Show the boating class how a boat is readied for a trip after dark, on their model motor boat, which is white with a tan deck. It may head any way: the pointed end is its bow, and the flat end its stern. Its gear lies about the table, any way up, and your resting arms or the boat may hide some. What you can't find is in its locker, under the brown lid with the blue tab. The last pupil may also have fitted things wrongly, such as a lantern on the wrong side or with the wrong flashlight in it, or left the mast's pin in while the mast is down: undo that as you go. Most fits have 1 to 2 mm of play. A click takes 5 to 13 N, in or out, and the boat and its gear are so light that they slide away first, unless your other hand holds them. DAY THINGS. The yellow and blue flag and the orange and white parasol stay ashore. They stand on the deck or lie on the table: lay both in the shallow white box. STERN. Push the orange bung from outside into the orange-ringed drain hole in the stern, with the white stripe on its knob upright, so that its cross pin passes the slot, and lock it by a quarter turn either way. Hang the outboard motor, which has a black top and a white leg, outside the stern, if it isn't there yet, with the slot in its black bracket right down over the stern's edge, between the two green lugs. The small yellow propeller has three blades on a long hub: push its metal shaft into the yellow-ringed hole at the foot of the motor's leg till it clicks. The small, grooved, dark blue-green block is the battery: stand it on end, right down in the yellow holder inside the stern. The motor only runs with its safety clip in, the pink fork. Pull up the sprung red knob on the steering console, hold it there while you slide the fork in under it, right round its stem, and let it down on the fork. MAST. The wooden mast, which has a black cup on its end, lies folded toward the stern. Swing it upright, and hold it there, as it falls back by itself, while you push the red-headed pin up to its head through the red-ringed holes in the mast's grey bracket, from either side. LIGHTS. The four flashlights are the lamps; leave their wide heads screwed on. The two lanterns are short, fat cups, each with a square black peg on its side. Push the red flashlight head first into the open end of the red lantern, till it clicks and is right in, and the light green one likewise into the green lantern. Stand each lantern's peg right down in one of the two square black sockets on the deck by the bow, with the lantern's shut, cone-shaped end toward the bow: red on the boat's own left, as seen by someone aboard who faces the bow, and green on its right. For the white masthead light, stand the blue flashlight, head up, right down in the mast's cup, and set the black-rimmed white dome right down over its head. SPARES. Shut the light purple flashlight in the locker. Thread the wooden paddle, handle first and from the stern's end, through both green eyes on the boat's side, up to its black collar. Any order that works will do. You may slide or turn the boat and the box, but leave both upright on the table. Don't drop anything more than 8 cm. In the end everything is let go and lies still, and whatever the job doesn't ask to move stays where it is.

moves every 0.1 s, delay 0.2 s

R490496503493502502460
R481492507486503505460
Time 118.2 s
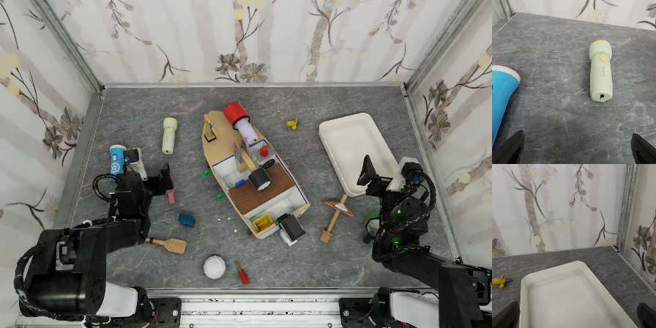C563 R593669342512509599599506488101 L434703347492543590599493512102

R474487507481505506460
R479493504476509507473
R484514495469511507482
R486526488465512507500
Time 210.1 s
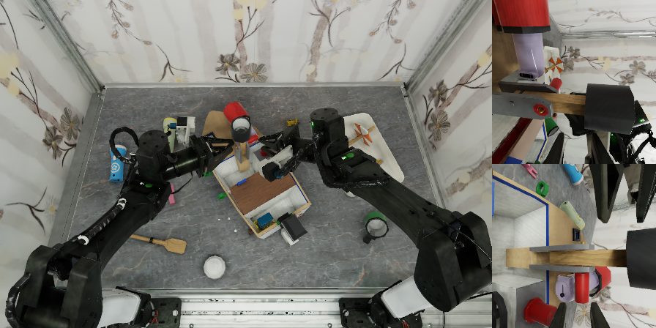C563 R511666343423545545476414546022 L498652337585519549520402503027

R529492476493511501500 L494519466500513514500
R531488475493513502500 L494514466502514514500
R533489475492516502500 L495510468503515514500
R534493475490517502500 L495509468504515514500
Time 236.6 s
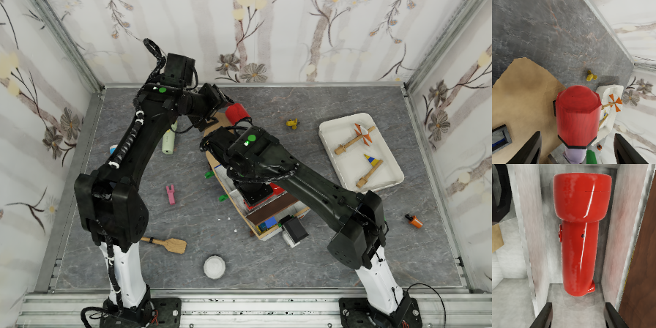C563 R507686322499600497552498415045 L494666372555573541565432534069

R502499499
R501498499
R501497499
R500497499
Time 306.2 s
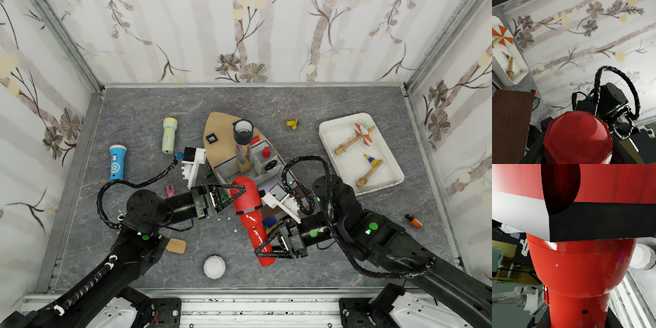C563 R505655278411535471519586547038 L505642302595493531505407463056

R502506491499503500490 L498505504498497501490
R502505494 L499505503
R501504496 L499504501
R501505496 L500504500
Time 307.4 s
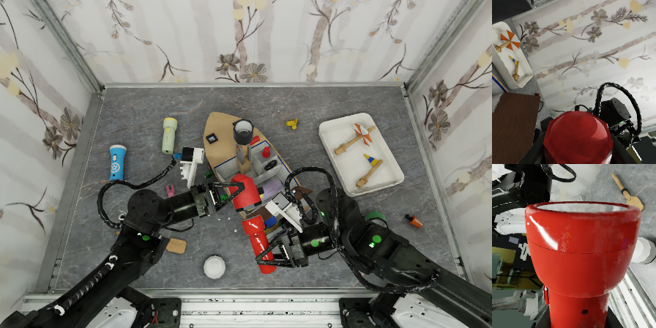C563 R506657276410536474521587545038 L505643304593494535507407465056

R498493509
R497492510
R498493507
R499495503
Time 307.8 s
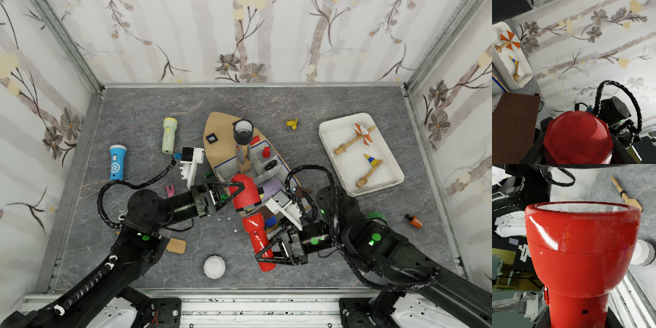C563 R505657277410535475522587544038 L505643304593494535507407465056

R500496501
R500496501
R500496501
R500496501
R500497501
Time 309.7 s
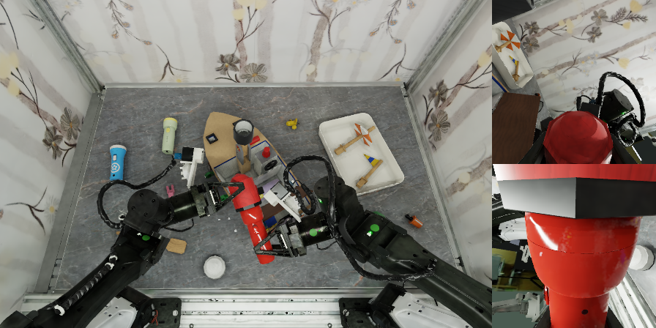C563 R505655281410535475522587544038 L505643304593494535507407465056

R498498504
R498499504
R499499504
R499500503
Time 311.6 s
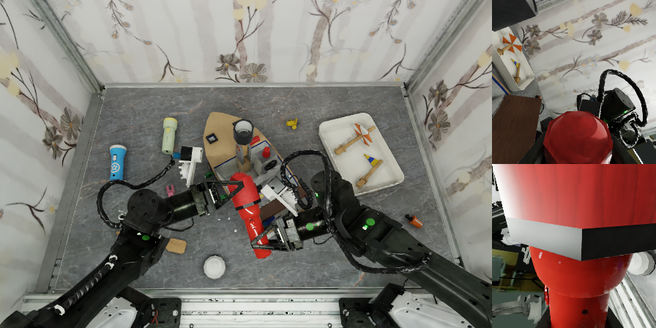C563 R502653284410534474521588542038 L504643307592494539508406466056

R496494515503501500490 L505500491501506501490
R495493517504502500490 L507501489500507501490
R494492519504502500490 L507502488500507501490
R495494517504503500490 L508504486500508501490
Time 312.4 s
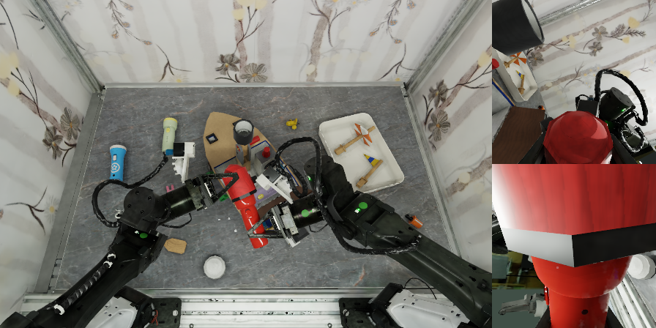C563 R501652288411533470520590540038 L502641310589492544510407464056

R492492522507504502490 L512505480498511501490
R493493520508504502490 L513505478498512501490
R493493518509504502490 L514505477498513501490
R493493518509504502490 L514505476498514501490
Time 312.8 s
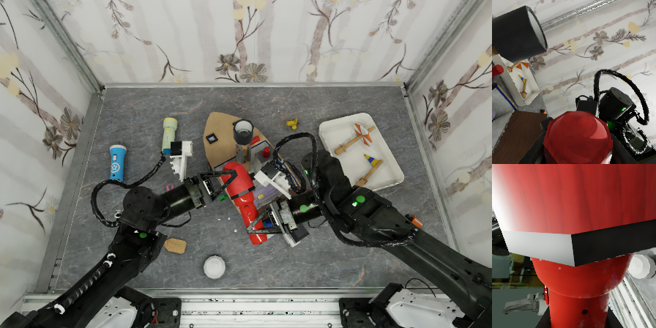C563 R501651289411534469521590537038 L501641312588492547511407464056

R493493518509504502490 L514505476498514501490
R493494518510504503490 L514505476498514501490
R494494518510504503490 L515505476498514501490
R494494518510504503490 L515505476498514501490
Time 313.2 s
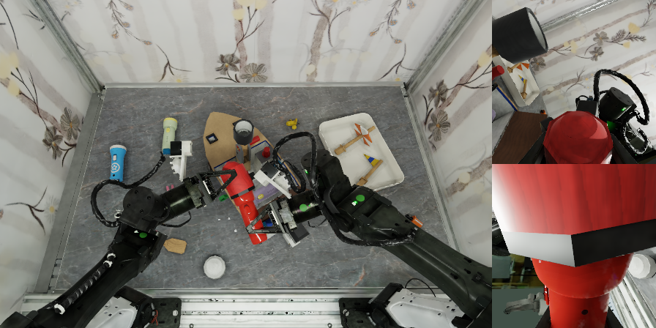C563 R501651289411534469521590537038 L501641312588492547511407464056

R494494517510504503490 L515505476498514501490
R494494518510504503490 L515506476498514501490
R494494518510504503490 L515505476498514501490
R494494518510504503490 L515506476498514501490
R494494517510504503490 L515505476498514501490
R494494518510504503490 L515505476498514501490
R495496519511500502490 L514505476498514501490
R496498520512495500490 L514505476498514501490
R497499521513492500490 L515506476498514501490
R497500518513495500490 L516506474498515501490
R497500514512497501490 L519507471497517502490
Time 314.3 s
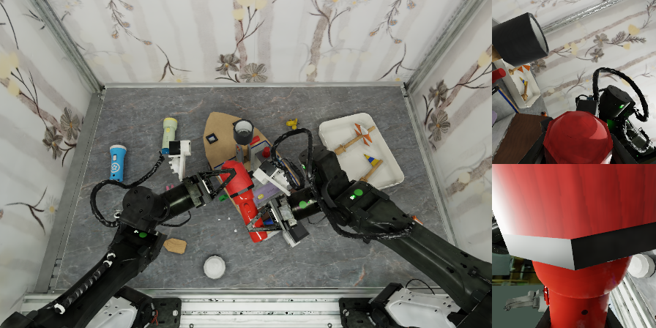C563 R501651291413535465521590538038 L500641313587492549512408464056

R496500512511500502490 L519507469497518502490
R495499512510500502490 L519507470497518502490
R495499512510501502490 L519507470496518501490
R495499512509501502490 L518507470496518501490
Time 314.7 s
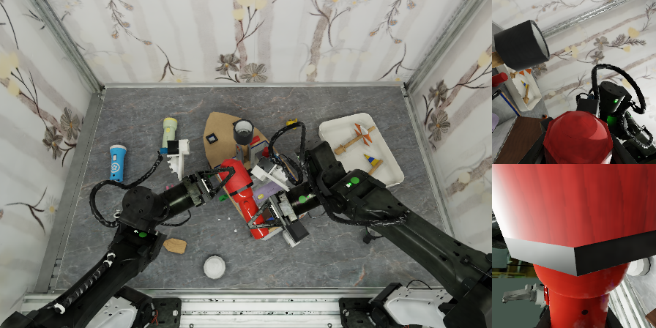C563 R501651292415536463520589541038 L500641314586491550512408463056

R494498512509501502490 L518507470496517501490
R494498512509501502490 L518507470496517501490
R494498512509501502490 L518507470496517501490
R494498512509501502490 L518507470496517501490
R494498512509501502490 L518507470496517501490
R494498512509501502490 L518507470496517501490
R494498512509501502490 L518507470496517501490
R494498512509501502490 L518507470496517501490
R494498515510500502490 L518507470496517501490
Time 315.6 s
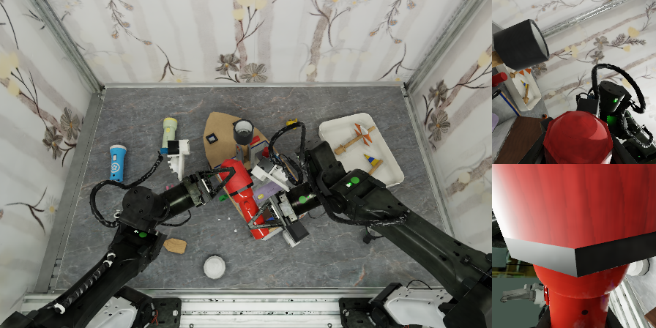C563 R501651291415537463520589542038 L500641313586491550512408463056

R494499518511499502490 L518507471496517501490
R494499521512498503490 L518507471496517501490
R494499520511498503490 L518507470496517501490
R493499519511500503490 L518507469496518501490
R493499517511501503490 L519507468496519501490
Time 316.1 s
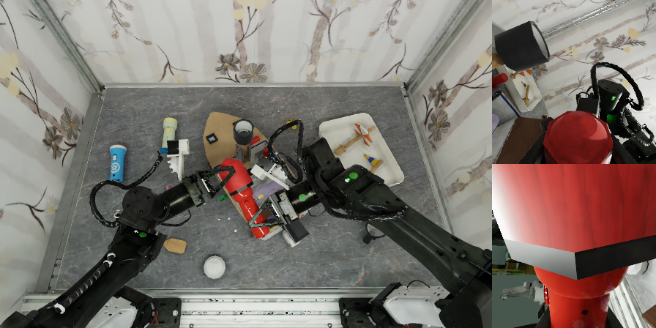C563 R502651292416537461519588542038 L500641314586491551512408463056

R493498517511501503490 L519507468496519501490
R493498517511501503490 L519507468496519502490
R493498517511501503490 L519507468496519502490
R493498517510502503490 L519507468496519501490
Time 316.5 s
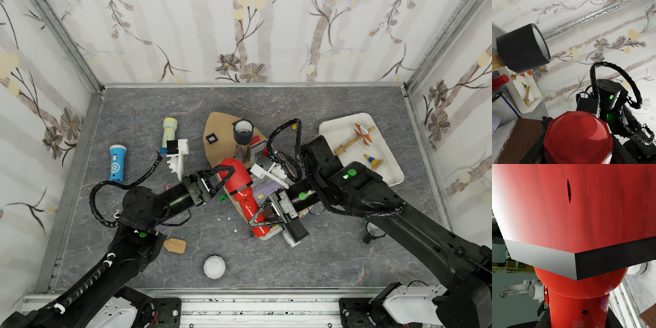C563 R502651292416537460519588543038 L500641314585491551513408463056

R493498516510502503490 L519507468496519501490
R493498517510502503490 L519507468496519501490
R493498517510502503490 L519507468496519501490
R493498516510502503490 L519507468496519501490
R493498516510502503490 L519507468496519501490
R493498517510502503490 L519507468496519501490
R493498517510502503490 L519507468496519501490
R493498519511501503490 L519507468496519501490
R492498520511501503490 L519507468496519501490
R492498520511501503490 L519507468496519501490
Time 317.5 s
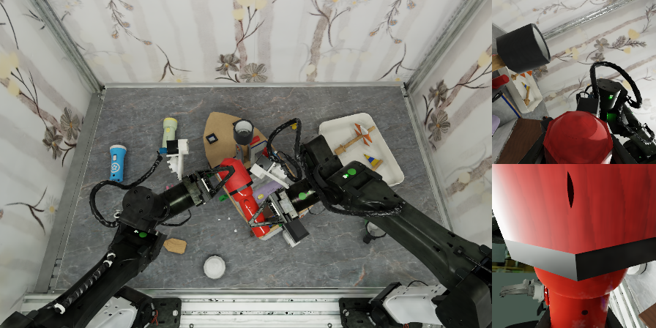C563 R502651292416537460519588543038 L500641314585491551513408463056

R492498520511501503490 L520507468496519501490
R492498520511501504490 L520507467496519501490
R492498519511501504490 L520507467496519501490
R492498519511502504490 L520507467496520501490
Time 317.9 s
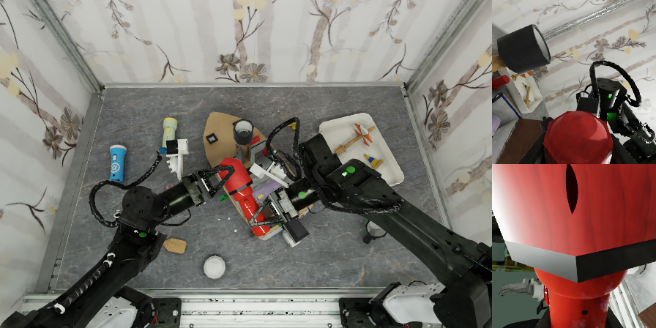C563 R502651293417538459518588544038 L500641314585491552513408463056

R492498519511502504490 L520507467496520501490
R492498519511502504490 L520507467496520501490
R492498519511502504490 L520507467496520501490
R492498519511502504490 L520507467496520501490
R492498519511502504490 L520507467496520501490
R492498519511502504490 L520507467496520501490
R492498519511502504490 L520507467496520501490
R492498519511502504490 L520507467496520501490
R500500500500500500490 L520507467496520501490
L520507467496520501490
L520507467496520501490
R499501502 L519506468496519501490
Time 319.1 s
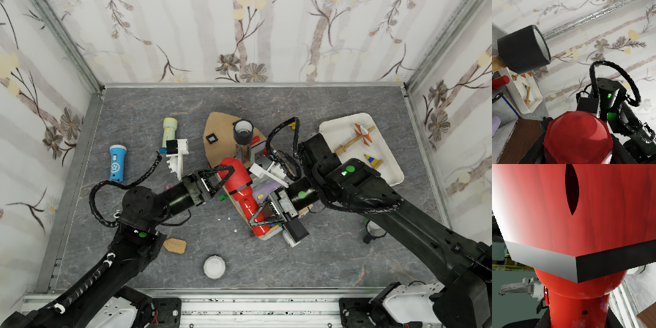C563 R502651293417538459518588544038 L500641314585491551513408463056

R499501503 L519506468496519501490
R499501503 L519506468496519501490
R497500507504501502490 L519505468496518501490
R495500510506501503490 L519505469496518501490
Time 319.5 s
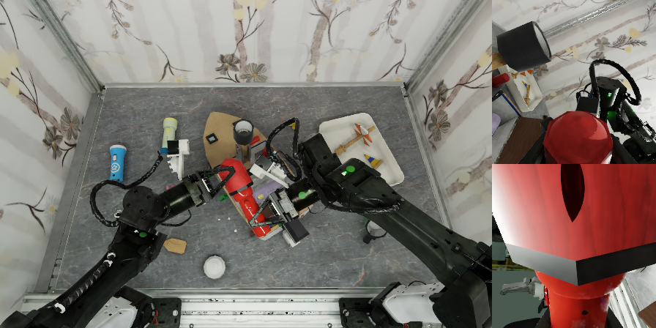C563 R502652292417538458519588543038 L500642314586492551513408463056

R494500513507502504490 L518505469497518501490
R494500513507502504490 L518505469496518501490
R492500516508502505490 L519505469497518501490
R491500518510502506490 L519505469497518501490
R490500521511503507490 L518505469496518501490
R489500522512503507490 L518505469496518501490
R489499522512503507490 L519505468496519501490
R490498521512502506490 L519504468497519501490
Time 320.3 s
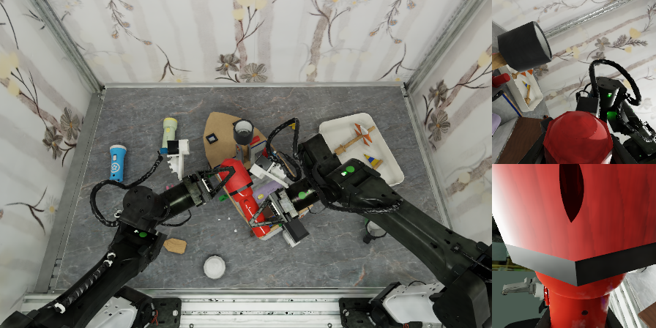C563 R502652292417537458518589542038 L500642314586492551513408463056

R490498520512502506490 L519505467497519501490
R490498520512502506490 L520505467497519501490
R491498520512502506490 L520505467497519501490
R491498520512502506490 L520505467497519501490
R490498520512502506490 L520505467497519501490
R490498520512502506490 L520505467497519501490
R490498520512502506490 L520505467497519501490
R491498520512502506490 L520505467497519501490
R491498520512502506490 L520505467497519501490
R491498520512502506490 L520505467497519501490
R491498520512502506490 L520505467497519501490
R500500500500500500490 L520505467497519501490
L520505467497519501490
L520505467497519501490
R499501502 L519504468497519500490
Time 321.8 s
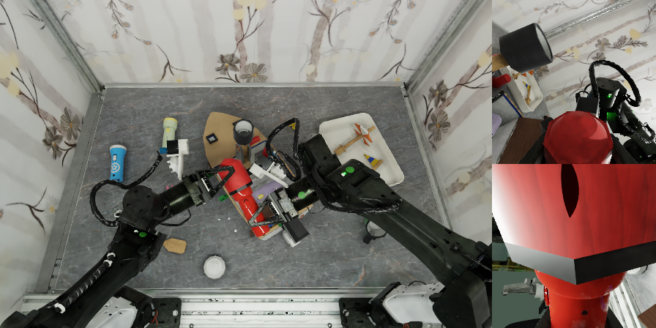C563 R502652293417537458518589542038 L500642314586492551513408464056

R499500503 L519503468497519500490
R499500503 L518503468497519500490
R501505490503503501490 L518503468497518500490
R504508478504506502490 L518503468497518500490
R503508479504505502490 L517503469497518500490
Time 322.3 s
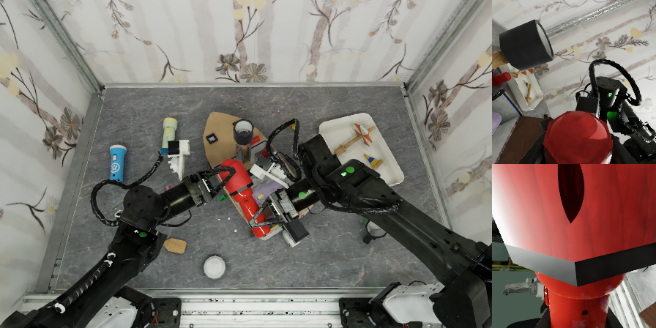C563 R502652292417536458518589541038 L500642314586493550513408464056

R502508480503507501490 L511502477498513500490
R500509483502507501490 L504501487499507500490
R502511481503507502490 L503502491499505500490
R502509487501506500490 L500501496
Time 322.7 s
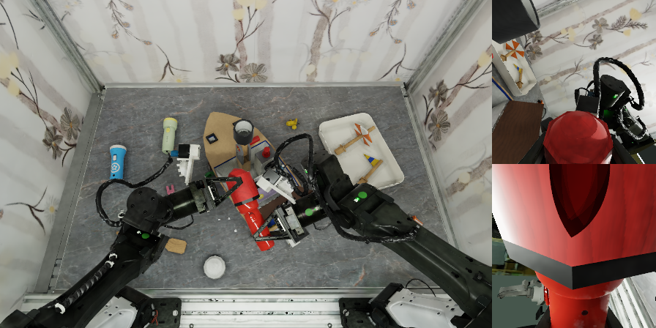C563 R504653285414536464518588545038 L504643307592494538509407464056

R502509489499505499490 L497501503
R502510490498505498490 L495501508500495500490
R504511487498504498490 L495501509500495500490
R505511487498504498490 L496500509501495500490
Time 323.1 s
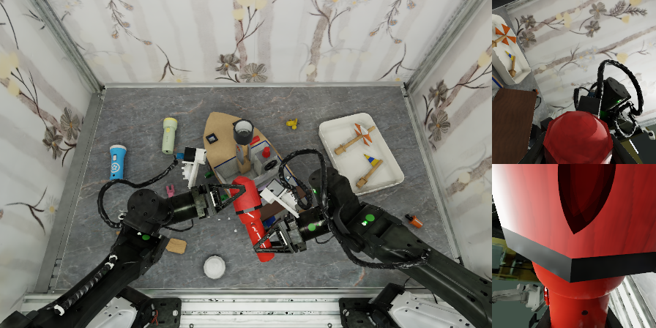C563 R504654280412535469517586548038 L505643303595494531506407465056

R505511487498503499490 L497501507501495500490
R504511487498503499490 L497501507501496500490
R504510486498502499490 L498501506500496500490
R503507486 L498501505500497500490
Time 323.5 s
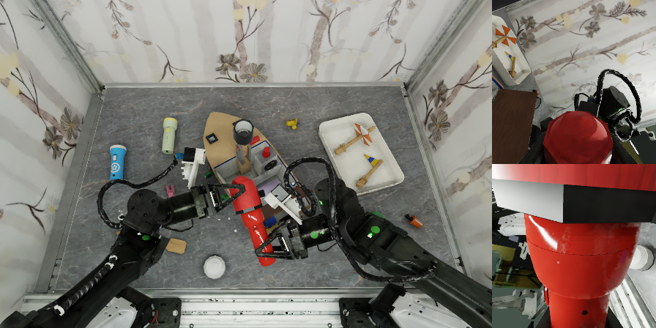C563 R505656279410535474520586547038 L505642303595494532506407465056

R502504488 L498502505
R502503490 L499502504
R502504490 L499502503
R502504489499497500490 L500502502
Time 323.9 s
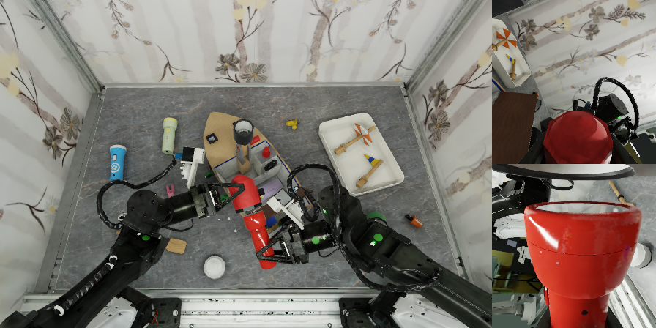C563 R506657278409536477522586546038 L505642304594493534506407464056

R502504489499497500490 L500503501
R501503490 L500503501
R501501494 L500502500
R500500497 L501502500
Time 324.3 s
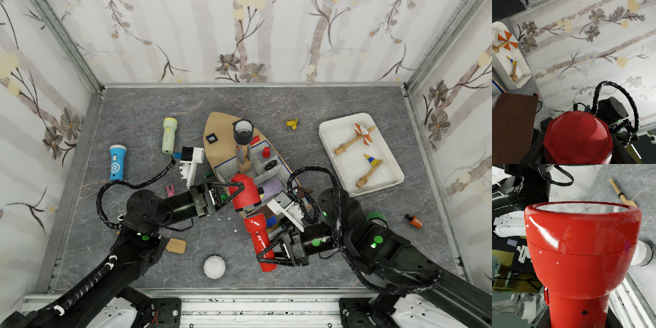C563 R506658276410536476522586546038 L505642304594493535506407464056

R500500498
hold
hold
R500497501
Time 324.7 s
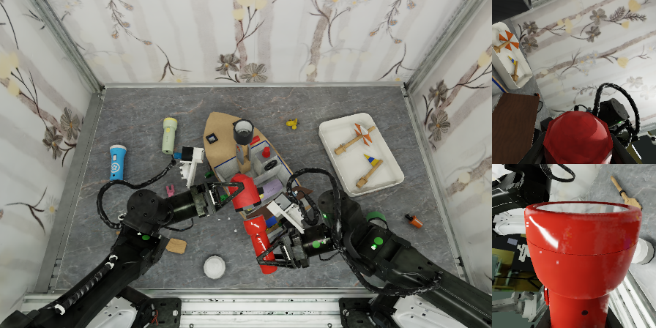C563 R506658276410536476522586546038 L505643304594493535507407464056

R500494504498499500490
R498493507
R497493509
R496492512
R498494510
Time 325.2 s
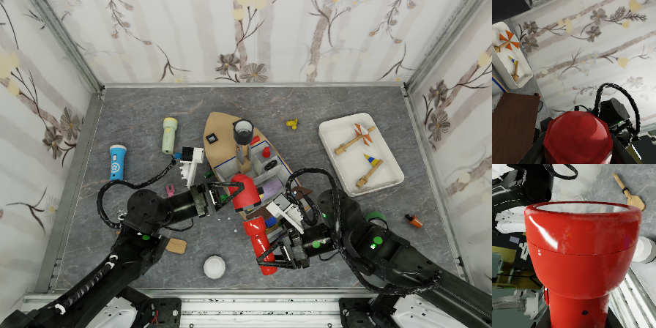C563 R506657275410535474521587545038 L505643304594493535507407465056

R499495507
R500497504
R500497504
R499497504
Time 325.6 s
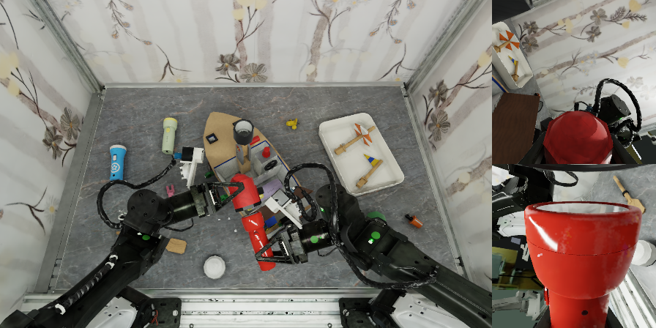C563 R505656277410535474521587544038 L505643304594493535507407465056

R499497504
R499497504
R500499503
hold
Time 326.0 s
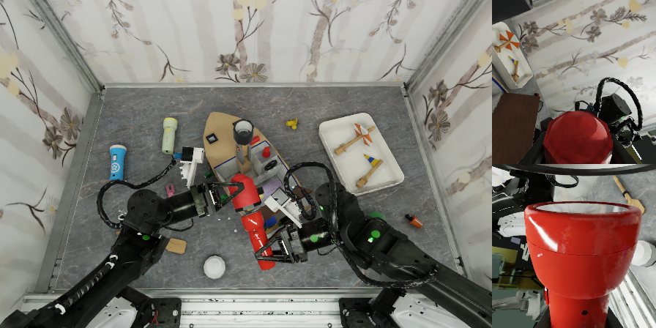C563 R505656278410535474521587544038 L505643304594493535507407465056

hold
hold
hold
hold
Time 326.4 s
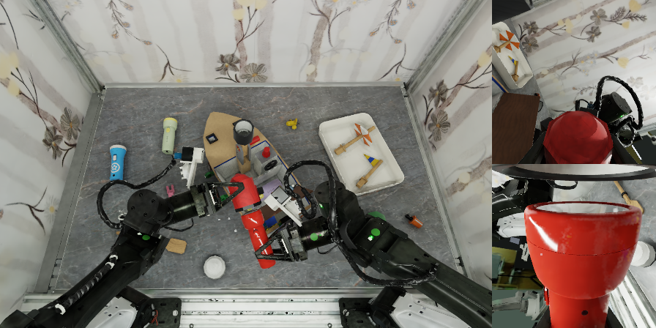C563 R505656278410535474521587544038 L505643304594493535507407465056

R499498503
R498497505
R498497506
R498497505501501501490
R498498505
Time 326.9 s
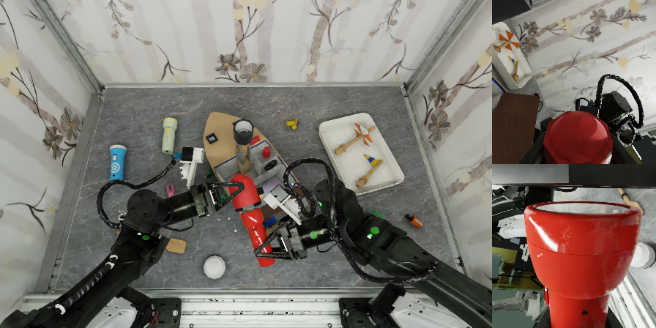C563 R505655279410535474521587544038 L505643304594493535507407465056

R498498505
R497497507
R496495507501501501490
R497496505
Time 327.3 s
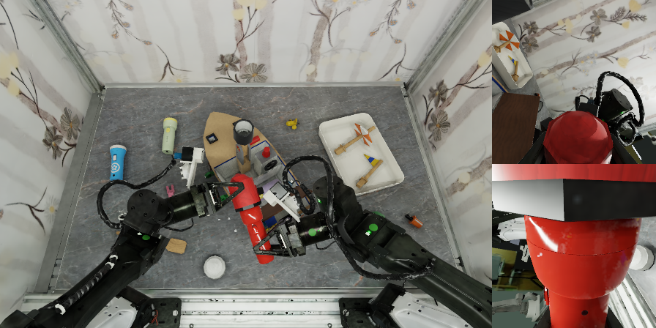C563 R504655281410535474521587544038 L505643304593493535507407465056

R498498504
R499499502
R500499502
R500499502
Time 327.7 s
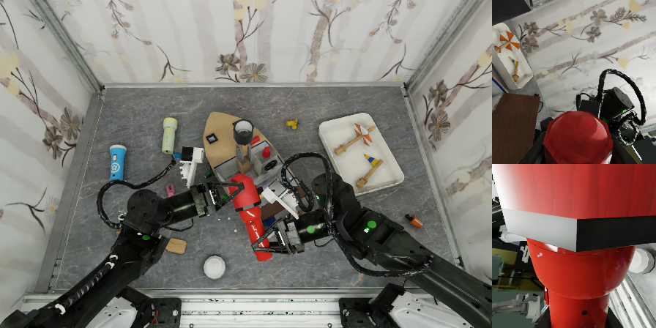C563 R504654282410535474521587544038 L505643305593493535507407465056

R500499502
R500499502
R500499502
R500499502
R500499502
R499499502
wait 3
R496499507500501503490
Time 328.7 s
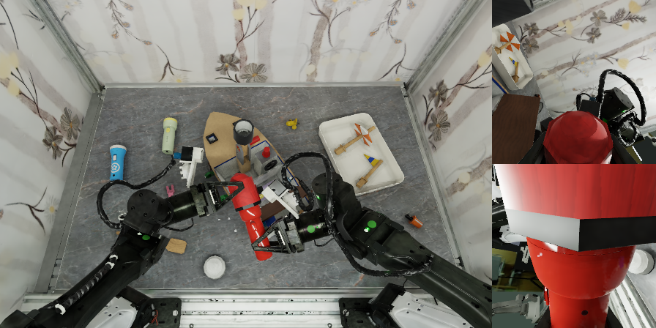C563 R504654282410535475521587545038 L505643305593493536507407465056

R493498513500501505490
R492496517500500505490
R492494520500501504490 L501501498
R494493516 L502501495500503501490
R493491517 L503501493500504501490
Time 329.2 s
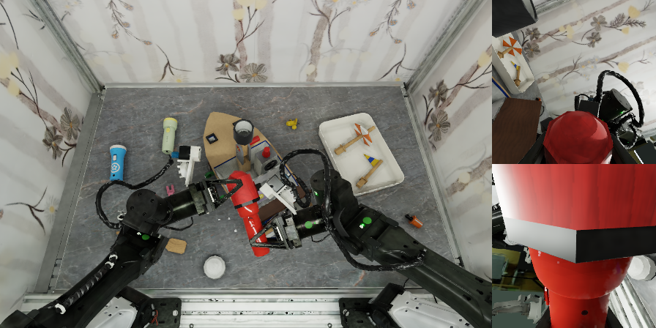C563 R502653284409531472517588544038 L504642307592493539508407464056

R493490518502502501490 L505501491499505501490
R492489521503503501490 L505501491499505501490
R493490519504503501490 L506501489499506501490
R493490519506504501490 L508501486499508501490
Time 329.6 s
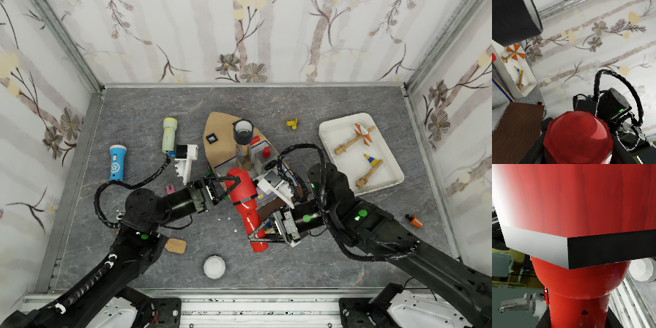C563 R502653286409530470516590541038 L503642309590493542509407464056

R492489520507504502490 L509501485499509501490
R491488522507505502490 L510501484499509501490
R491487524508505502490 L510501484499510501490
R491487524508505502490 L511502482499510501490
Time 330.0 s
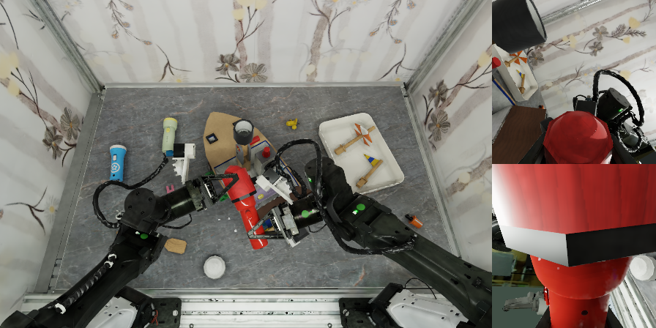C563 R501652287410530468516591539038 L502642310589492544510407465056

R491488522509505503490 L512502481499511501490
R492489520509505503490 L513502480499512502490
R492489519510506503490 L514502478499513502490
R492489519510506503490 L514502478499513502490
